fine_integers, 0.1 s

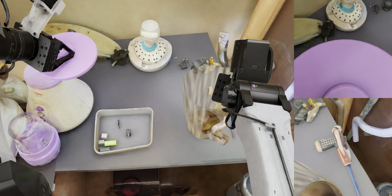R 327 -274 192, 55 -37 -75, -50 -87 6, 15. L 423 134 294, 51 -51 -69, -69 -73 2, 47. Camera 6 4 701, 54 -8 -84, -14 -99 1
32677,-27401,19228,26532,-6728,9744,1473,42342,13408,29362,24541,-9612,10316,4653

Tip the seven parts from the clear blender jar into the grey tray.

33446,-27819,18978,26505,-8579,10716,0,42343,13406,29374,24527,-9617,10328,233
